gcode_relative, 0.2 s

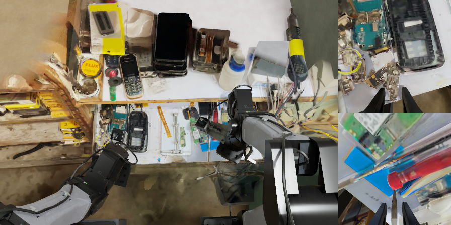R 229 -204 13, 0 -1 -100, 85 -52 1, 24. L 198 115 15, 48 -13 -87, -27 -96 -1, 26. Camera 58 -25 877, 31 -1 -95, -2 -100 0

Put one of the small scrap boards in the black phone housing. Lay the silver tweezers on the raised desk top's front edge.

T1 G91 G1 X0.7 Y-0.9 Z-0.1 A-0.1 B-0.1 C0.0 S13.5
T2 G91 G1 X1.1 Y0.2 Z0.7 A0.0 B-0.4 C0.3 S16.0
